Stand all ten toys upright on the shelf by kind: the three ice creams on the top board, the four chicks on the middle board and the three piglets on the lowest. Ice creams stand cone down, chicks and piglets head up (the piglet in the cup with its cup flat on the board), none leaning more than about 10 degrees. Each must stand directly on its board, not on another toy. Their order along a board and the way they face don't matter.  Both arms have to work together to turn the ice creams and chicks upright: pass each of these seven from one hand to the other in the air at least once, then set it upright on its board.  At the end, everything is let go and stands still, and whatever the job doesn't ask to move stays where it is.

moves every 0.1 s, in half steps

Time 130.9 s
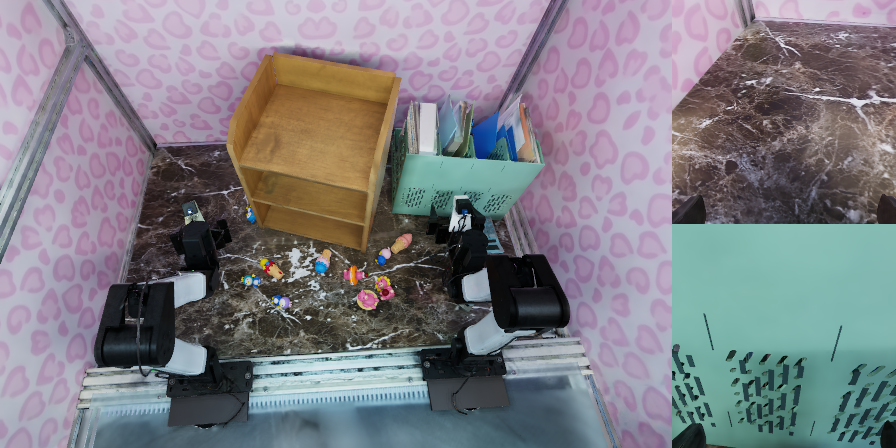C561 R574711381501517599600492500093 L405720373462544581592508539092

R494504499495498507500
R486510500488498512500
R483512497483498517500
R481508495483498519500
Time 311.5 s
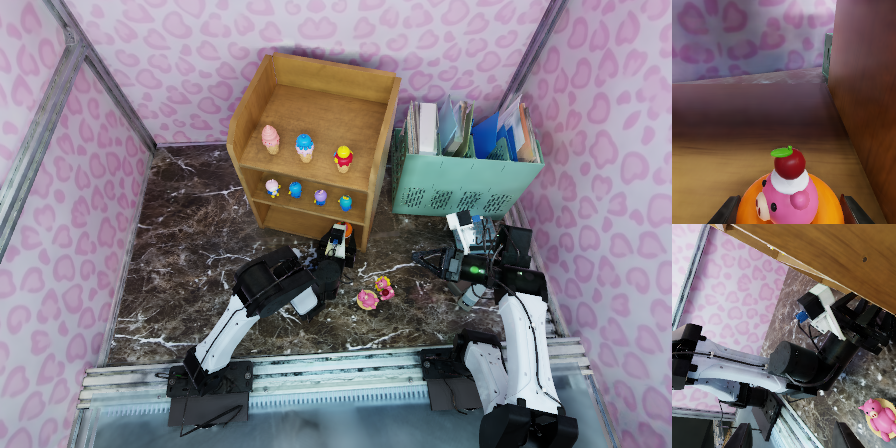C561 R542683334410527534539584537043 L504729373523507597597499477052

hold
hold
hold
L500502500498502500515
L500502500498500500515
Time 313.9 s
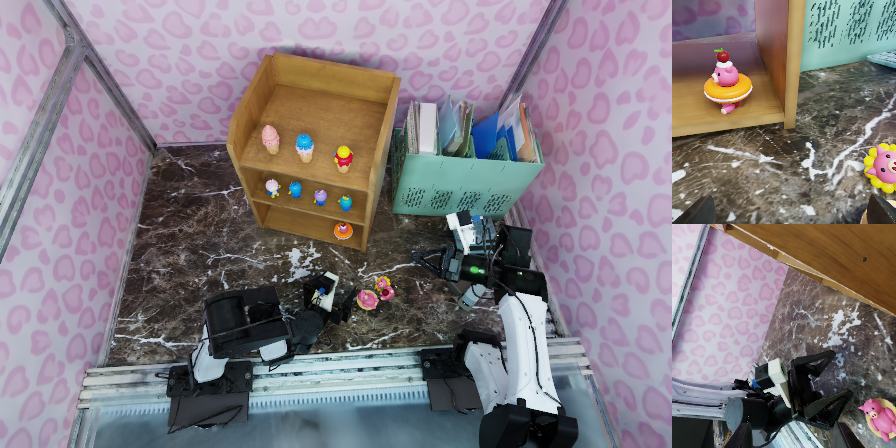C561 R542683334410527534539584537043 L503727332552521583585493448083

L540512369488562512505
L533504397496546511500
L526492428501530504500
L516484467502514500500
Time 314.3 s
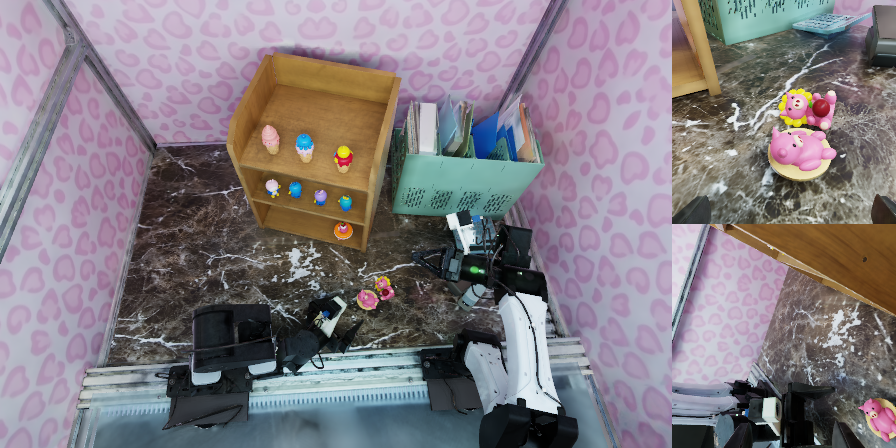C561 R542683334410527534539584537043 L508729316569528567571494430086

L508486486504506497500
L504486497
L504486499
L504484499
L504484499
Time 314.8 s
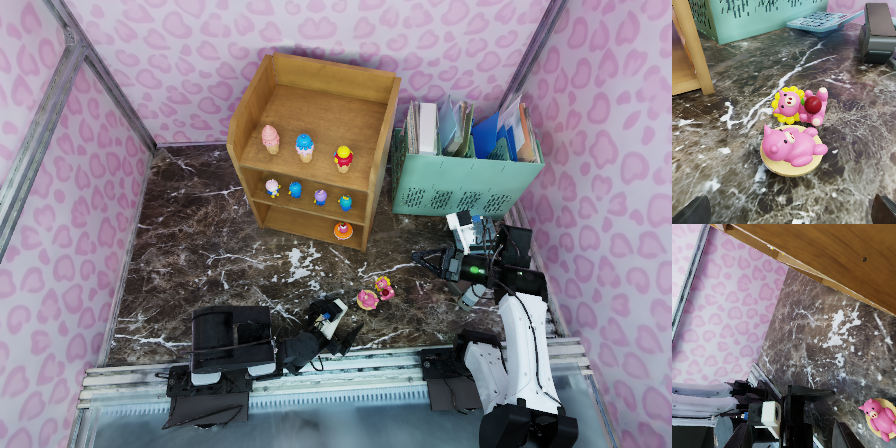C561 R542683334410527534539584537043 L508729315570528566570494429086

L504484499
L504486499
L504488499
L502492502
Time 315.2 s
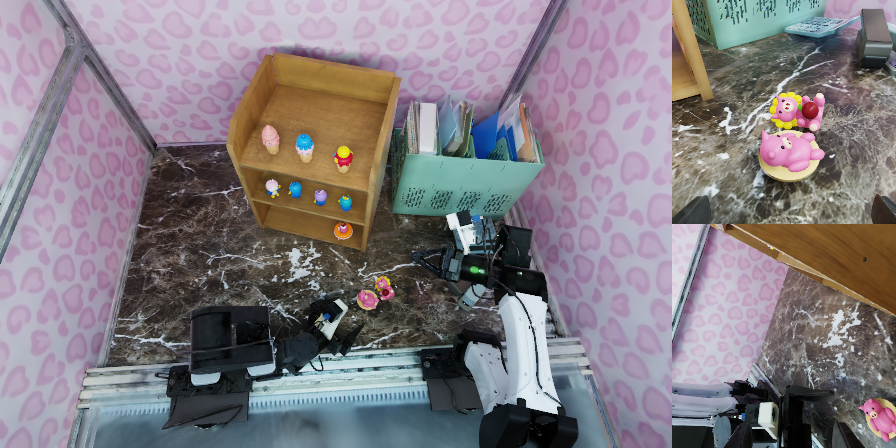C561 R542683334410527534539584537043 L509728314571527566569494428086

L500496502
hold
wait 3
L512502508502500500500
L525502514504502497500
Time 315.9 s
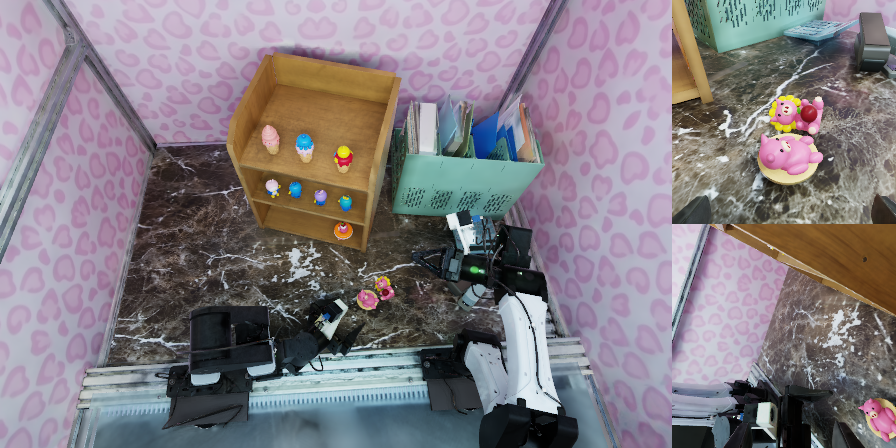C561 R542683334410527534539584537043 L509727315571525566569494428086

L539520524504502499495
L546540529503502504495
L543562535500502512500
L541566535499502516500
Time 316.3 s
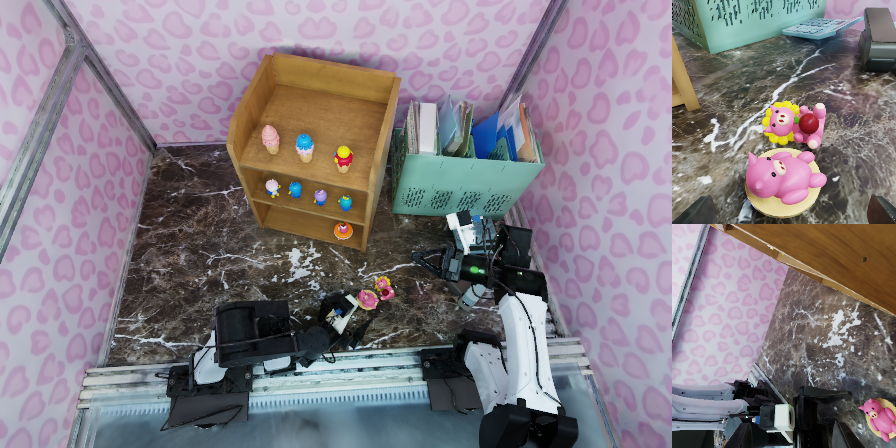C561 R542683334410527534539584537043 L516732320570525567569496428082

L539554538498502513500
L535546535496500511500
L522532522497500507500
L512520512496498503500
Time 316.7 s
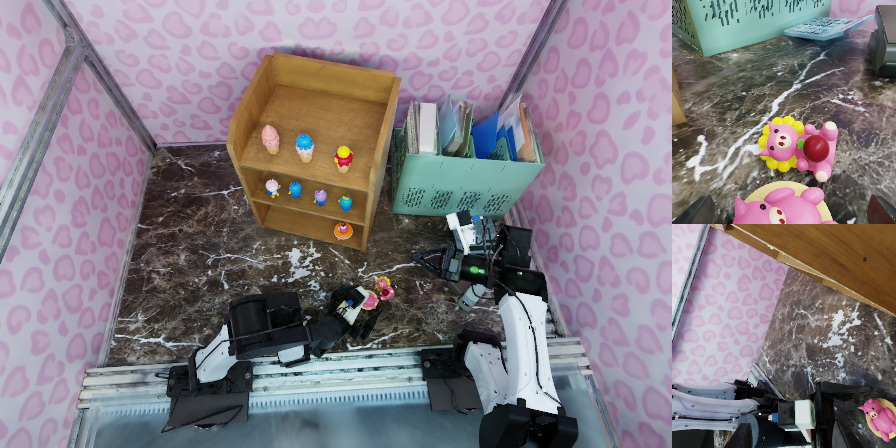C561 R542683334410527534539584537043 L521734325570525567570496429082

L503522504
L500522502
L500524502497498505500
L500522502497498505500
L500524502497498505500
L499522504497498505500
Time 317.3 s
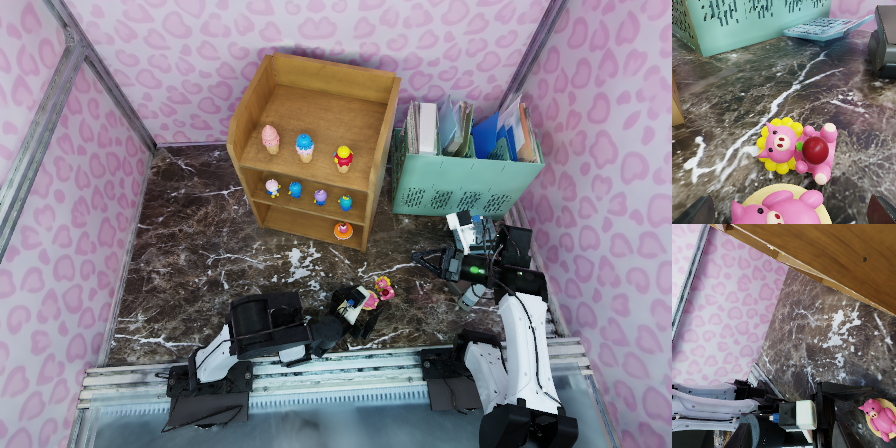C561 R542683334410527534539584537043 L522734325570525567570496429082

L498520502
L498514502
L498508500
L498506500
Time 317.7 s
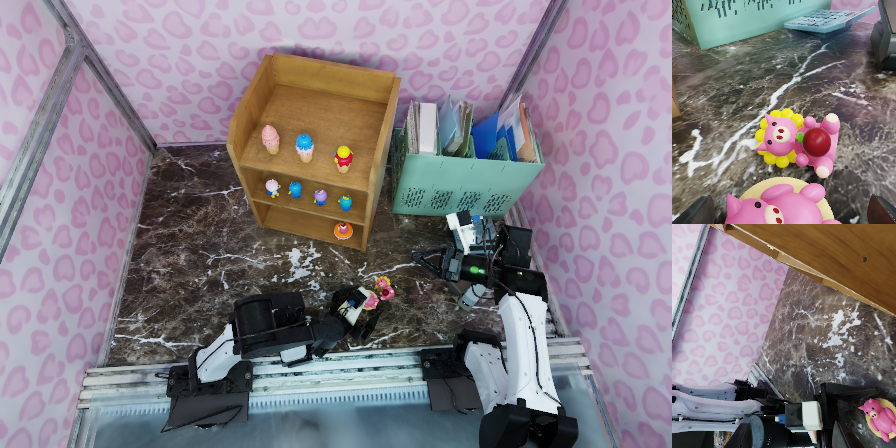C561 R542683334410527534539584537043 L522736325569526567570496429082

hold
hold
hold
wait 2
L498500500500500500460
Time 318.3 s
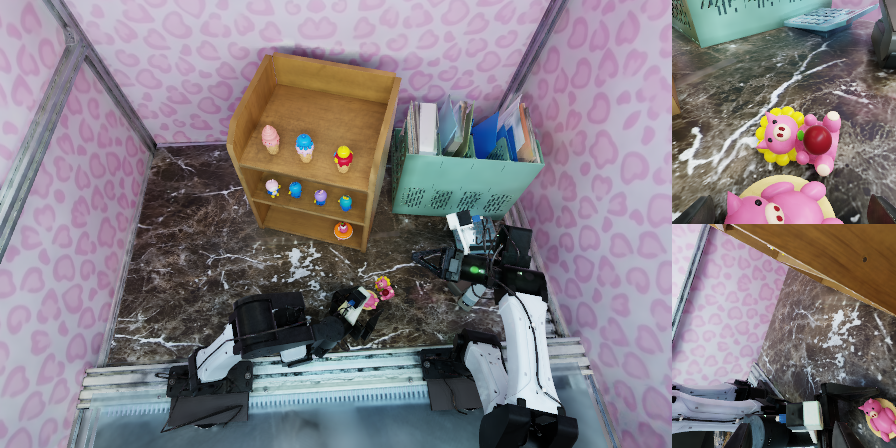C561 R542683334410527534539584537043 L522736325569527567570496429072

L498500500500500500460
L498500500500500500460
L500500500500500500460
L500500500500500500460
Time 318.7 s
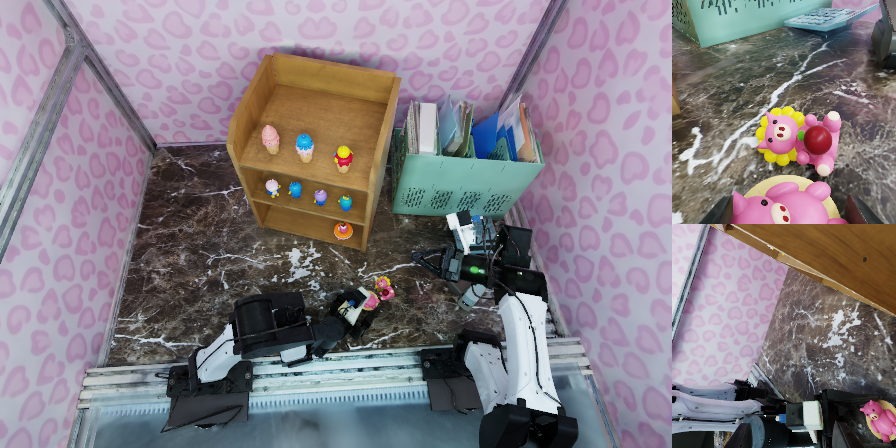C561 R542683334410527534539584537043 L522736325569527567570496429059

L500500500500500500460
R504530499487510482506 L491500494499498504490
R510558498471518462506 L479500487497496509490
R513592496462520434510 L464480492497494509490
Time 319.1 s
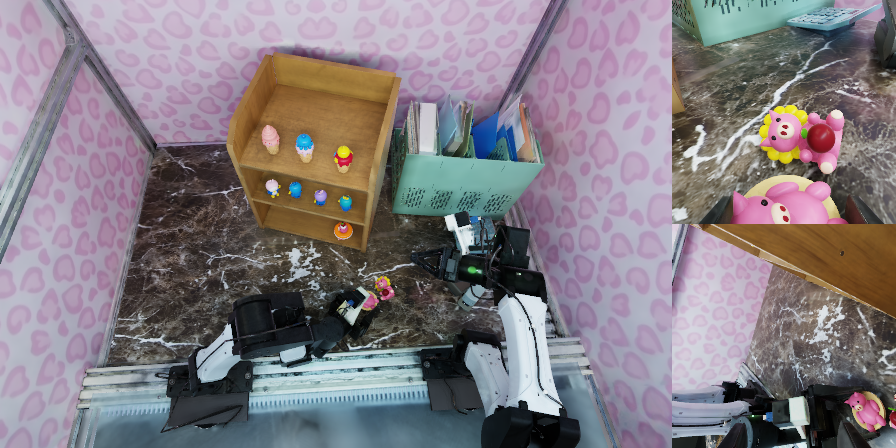C561 R542688334414538535549582531049 L520736325568528568571496430059

R517614491458518414507 L454460494498492511490
R516624497474514401510 L445426512506486501490
R521630506490510396506 L442398527514482487490
R517622513510506397509 L416410555518472485490
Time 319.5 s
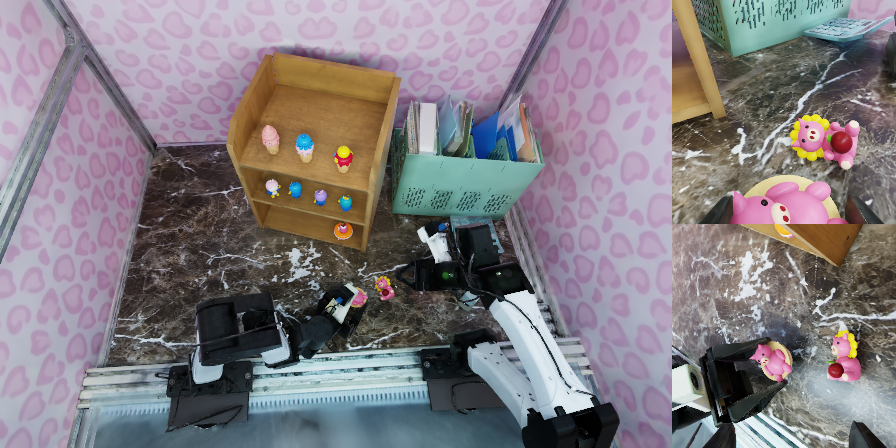C561 R538704330439575525579555528061 L512727326564527572575498434059

R514612520527502402507 L393430582518462487490
R506602513540496414507 L375446599517452491490
R504592510548494427500 L374446601519450491490
R505570507542496450500 L383444598519450491490
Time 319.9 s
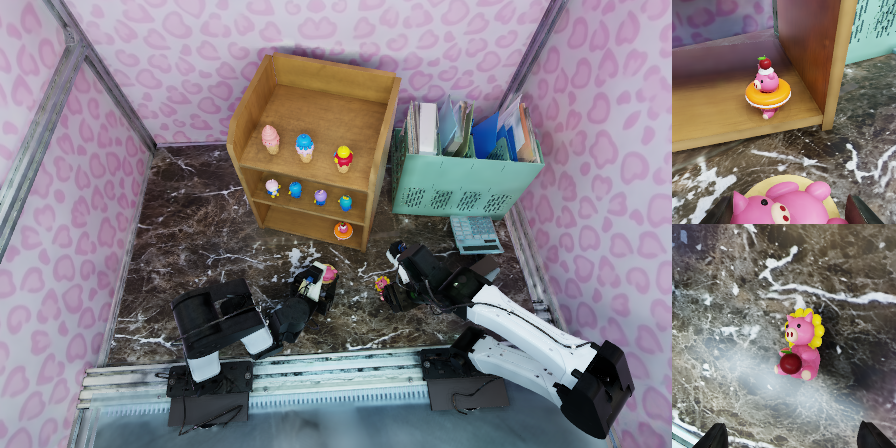C561 R534721325471591529587513547069 L491724342542523587590500456059

R505550505535496467500 L389446597521450490490
R508520511522502484500 L421456571515464491490
R507506507511502492500 L449468547510478490490
R507500507506504497500 L481474522507492493490
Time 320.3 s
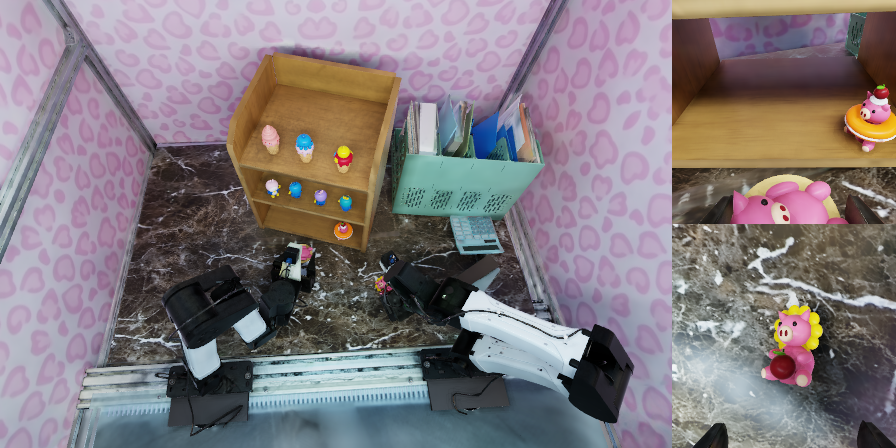C561 R534725325478591536586501551069 L477721353524519595597500476059

R507502505 L500476510507500493490
R507502505 L507476505507502493490
R507502505 L507476505507502493490
R507502505 L507476505507502493490
R507502505 L507476505507502493490
R507502503 L507478503507502495490
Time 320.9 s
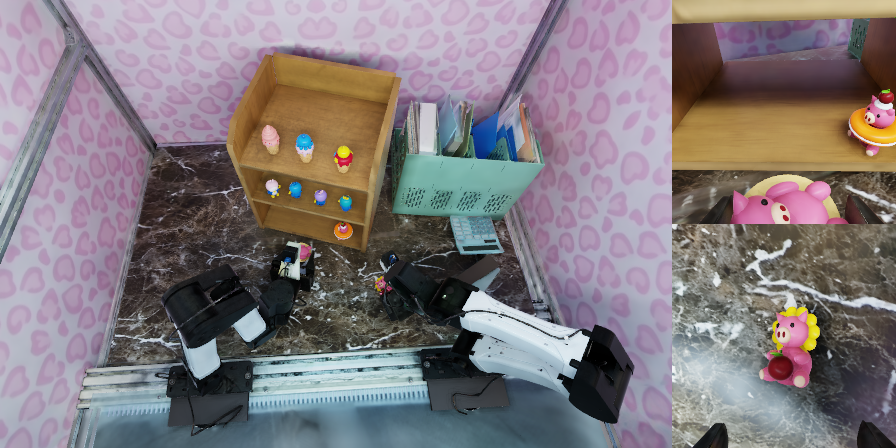C561 R534724325478590537586500551069 L476721354523518596597500477059

R507504503 L507480503505502495490
R504504501 L507482503
R502504500 L504488501
L502494502
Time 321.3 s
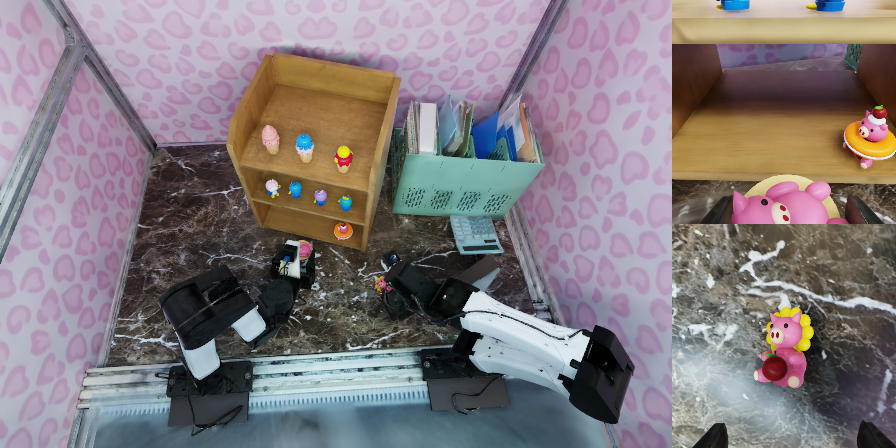C561 R535725325479590538587499550069 L477718354524516596597497476059

hold
hold
hold
L507512517497504507490
L516520532496506511490
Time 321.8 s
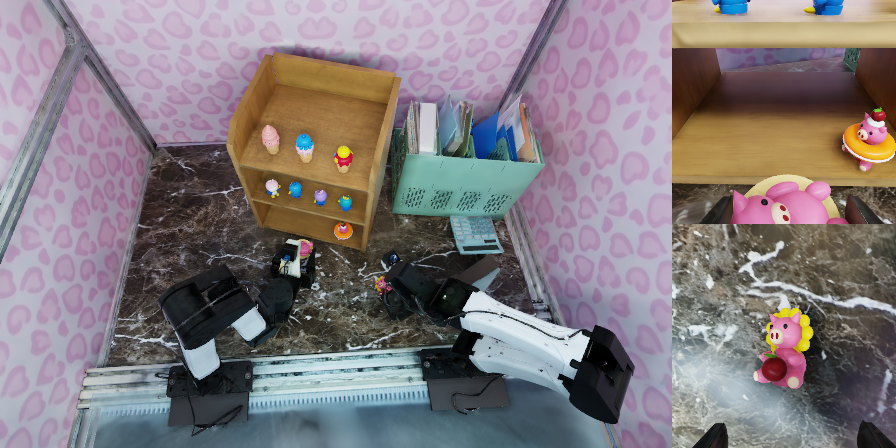C561 R535725325479590538587499549069 L478717356524515596597497476059

L521528559496506511490
L525544571492508512490
L524552577492506510490
L524550577493506507490
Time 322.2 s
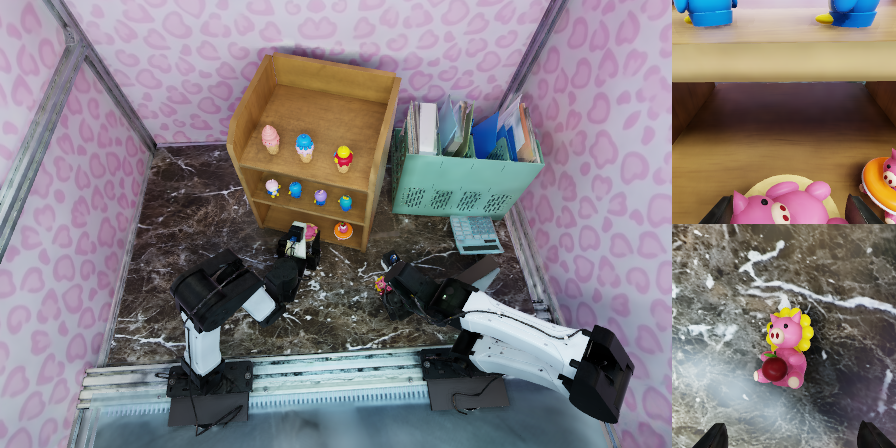C561 R535725325479590538587499549069 L480719369524514596597499476059

L524542567498504502490
L520536557500504498490
L514540532500502498490
L511538514499500496490
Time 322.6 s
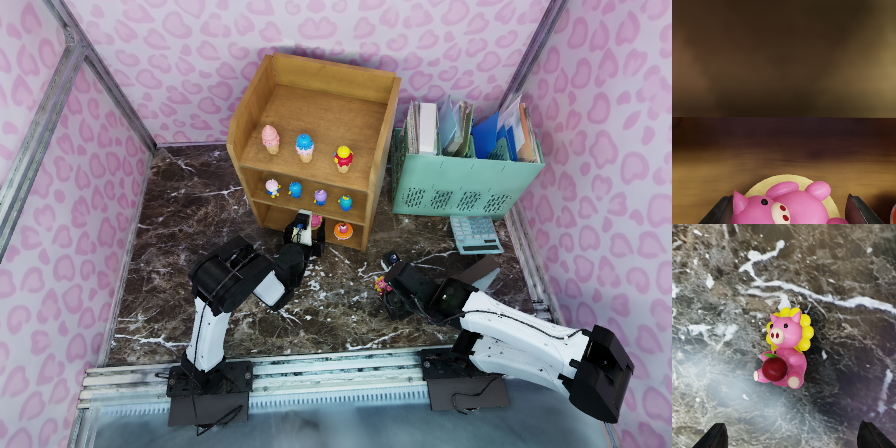C561 R535725325479590538587499549069 L483723378525513596597498476059

L506540499
L501542494496500499490
L497534492496498501490
L497528492494498501490
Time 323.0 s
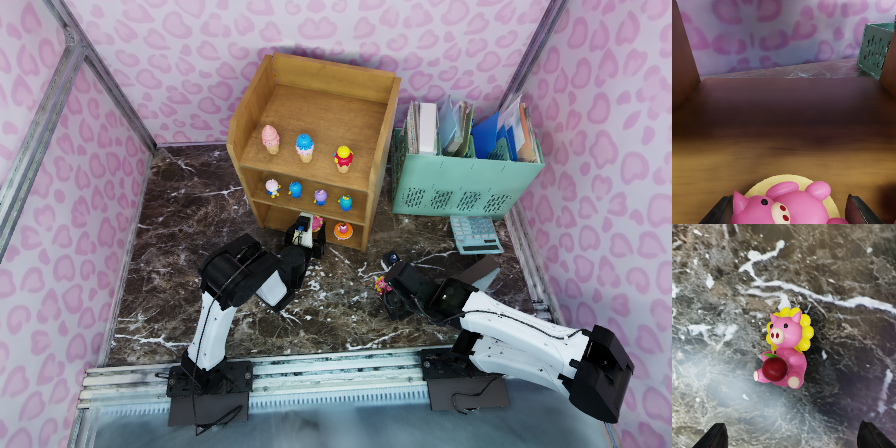C561 R535725325479590538587499549069 L483727379524514596597498476059

L497524494
L499524494
L499524494
L499524494
L499524494
L499520494
